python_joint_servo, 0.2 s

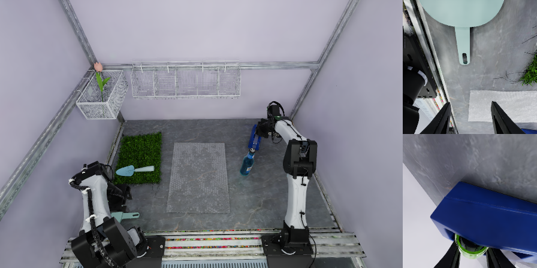R joints -2 137 117 -38 -12 106, 587 -296 66, 51 18 -84, -84 31 -44, 33. L joints 32 68 53 -82 10 -58, 139 355 129, -1 -22 -98, 100 1 -1, 49. Camera -120 53 894, 64 -1 -77, -2 -100 0
right.servo_j([-0.042, 2.400, 2.035, -0.671, -0.206, 1.858])
right.gripper.move(0.033)
left.servo_j([0.554, 1.194, 0.930, -1.433, 0.179, -1.016])
left.gripper.move(0.049)

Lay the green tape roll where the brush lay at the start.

right.servo_j([-0.043, 2.398, 2.109, -0.752, -0.200, 1.861])
right.gripper.move(0.000)
